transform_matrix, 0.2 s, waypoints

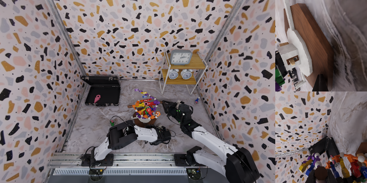R 323 -140 207, 85 46 -25, -26 -6 -96, 16. L 223 -33 23, 75 19 -64, -63 -11 -77, 0. Camera -129 62 879, 64 -2 -77, 0 -100 2
right matrix: 0.456 -0.258 0.852 0.323 -0.887 -0.058 0.458 -0.140 -0.069 -0.964 -0.255 0.207; gripper: 0.016
left matrix: 0.215 -0.627 0.749 0.223 -0.976 -0.111 0.187 -0.033 -0.034 -0.771 -0.635 0.023; gripper: 0.000

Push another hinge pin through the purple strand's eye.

right matrix: 0.523 -0.255 0.813 0.315 -0.848 -0.060 0.527 -0.122 -0.086 -0.965 -0.248 0.209; gripper: 0.013
left matrix: 0.210 -0.669 0.713 0.216 -0.975 -0.095 0.199 -0.028 -0.065 -0.737 -0.672 0.009
